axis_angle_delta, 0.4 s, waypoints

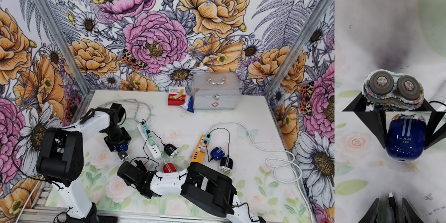R 243 199 23, 60 51 -61, 67 -75 3, 34. L 326 244 49, -3 -8 -100, 64 -77 4, 59. Camera -72 -7 836, 62 4 -78, 6 -100 -1

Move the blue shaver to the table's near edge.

right position: -2.2 -8.9 6.0; rotation: -0.44 0.69 -0.57 6.6; gripper: 5.8
left position: -13.0 0.0 1.1; rotation: -0.03 0.26 -0.96 18.5; gripper: 4.4
